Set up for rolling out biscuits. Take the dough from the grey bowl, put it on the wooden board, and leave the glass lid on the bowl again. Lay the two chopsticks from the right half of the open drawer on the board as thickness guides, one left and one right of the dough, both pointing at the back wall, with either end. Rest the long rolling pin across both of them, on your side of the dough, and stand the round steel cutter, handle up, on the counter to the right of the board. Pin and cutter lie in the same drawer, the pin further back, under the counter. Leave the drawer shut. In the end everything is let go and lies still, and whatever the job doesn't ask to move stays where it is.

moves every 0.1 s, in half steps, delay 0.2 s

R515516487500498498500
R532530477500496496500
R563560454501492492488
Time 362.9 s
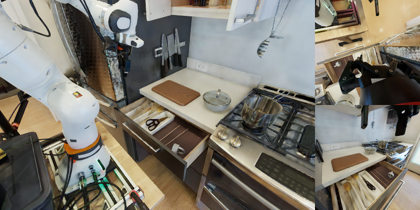C536 R447591451475597502457487589088e412486349

R591582437501488488488
R612602421501484486481
R621612413501482486491
R623616410499480486483
R623616410499480486491
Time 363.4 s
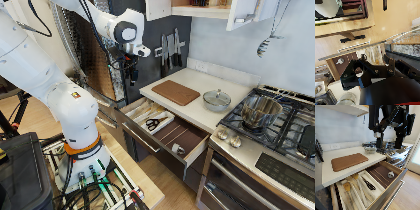C536 R462605441480598501451489587066e415486352

R621616411499480486483
R621616413501480486491
R621618413499480486484
R623620414499480486492
R617626415499480486485
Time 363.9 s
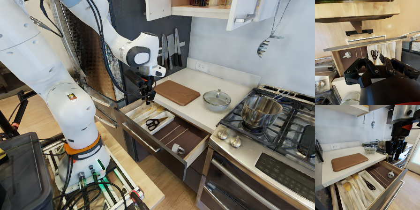C536 R481625425488599501443493582047e425486359

R613634417499480486492
R594650423499482488488
R579662429499484490495
R556672443499486494494
R541676456498490496500
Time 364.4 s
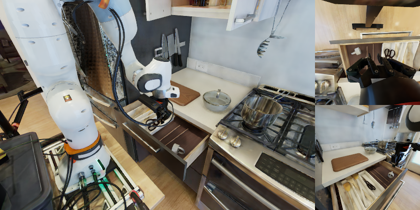C536 R502650408498600501434498576026e449492372

R527654474498492498500
R517632490
R514596501
R515566508
R517536510
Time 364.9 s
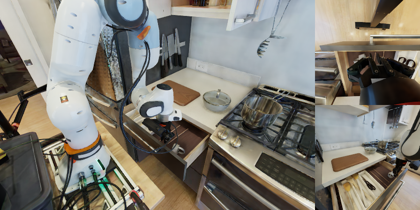C536 R503676400499600498432500573024e471507384

R514520505
R514508505
R514502503
R514500503
R512500503
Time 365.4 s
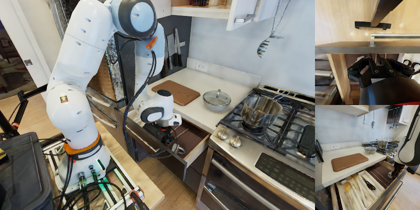C536 R504681401499600499432500573024e477512386

R508502503
R504502502
hold
hold
R492500495
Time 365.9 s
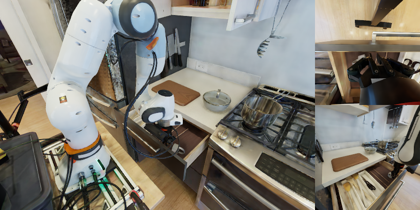C536 R506681401500600500431500572024e477513386

R487500489
R480500482
R472498473
R458496460
R447494451
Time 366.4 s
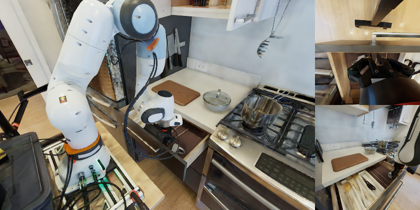C536 R505682400500600500431500572024e478513385

R426494432
R406496414
R395496403495502506500
R389496399495502508500
R399496406495502508500
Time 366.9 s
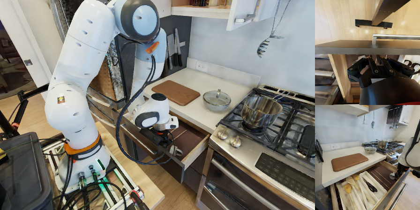C536 R500681395503600502430501572024e480514383

R410496417495502508500
R428496435495502506500
R443496448496500504500
R458496460
R467496465
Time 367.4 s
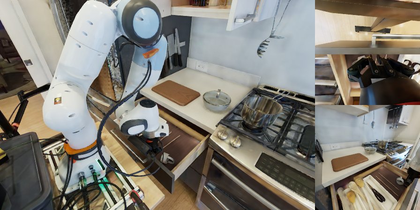C536 R487681383501600501431500572024e482515379

R473494467
R473494467
R475494469
R475494469496502504500
R475494469496502504500
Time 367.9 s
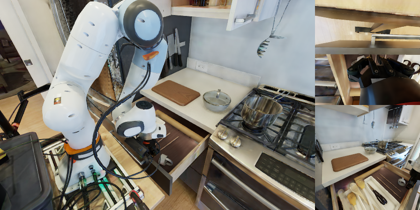C536 R485681382501600502430500572024e483516379

R475494469496502504500
R475494469496502504500
R477496472496502504500
R480496476
R489496485
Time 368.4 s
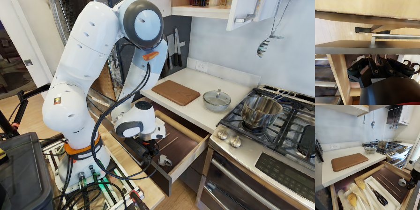C536 R483681380501600501431500572024e483516379

R495496489
R495498491
R495498491
R501496514
R506494539
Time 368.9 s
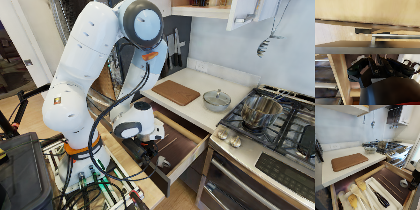C536 R482681379501600501431500572024e483516380

R518490586
R531488632
R551484676498504500506
R563482703500506498506
R558502689502506496506
R548526665504506498500
R533552616502508500500
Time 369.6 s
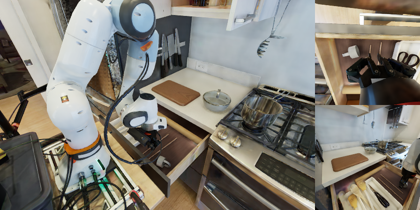C536 R486681398499600498430500571030e475513389

R523574577502508500500
R517576552500508500500
R514572544502506500500
R516554544502506496500
R518542546504506496500
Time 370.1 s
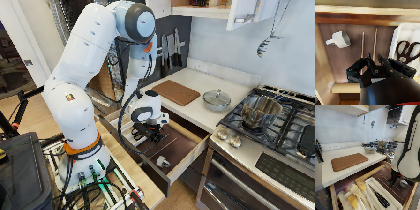C536 R489688410498600498430500572031e474519398

R520528546505506494500
R520522546505506494500
R520518546505506494500
R518516546504506496500
R518516546504506496500
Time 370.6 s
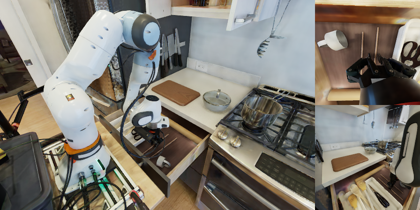C536 R489694410498600498431500572031e478525401

R516516544504506496500
R516516544504506496500
R516514544505504494500
R516512544505504494500
R516510544505504494500
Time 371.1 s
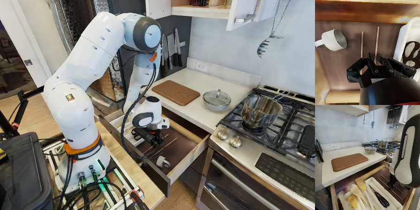C536 R489696410498600498431500572031e479527401

R516508544504504496500
R516506544504504496500
R516506544504504496500
R516506544504504496500
R516506544504504496500
R516506544504504496500
R512506541504504496500
R505506531
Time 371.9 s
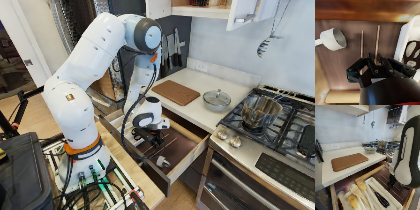C536 R490697412499600499431500572031e479528402

R498506520
R495506508
R496506502
R496506502
R496506502
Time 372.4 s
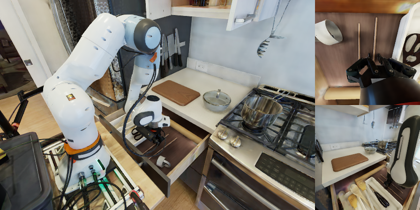C536 R491697415500600500432500573031e478528403

R496502502500500502469
R496500502500500502469
R498500500500500500471
R503500490498502500481
R507500487498502500491
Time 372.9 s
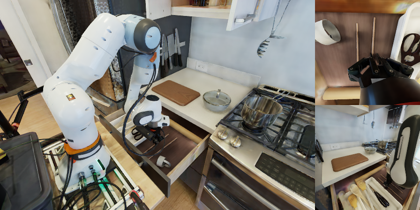C536 R490696417500600500432499573014e478528403

R508500485498500500494
R507476491498500500494
R507452495498500500494
R506404505
R503356512
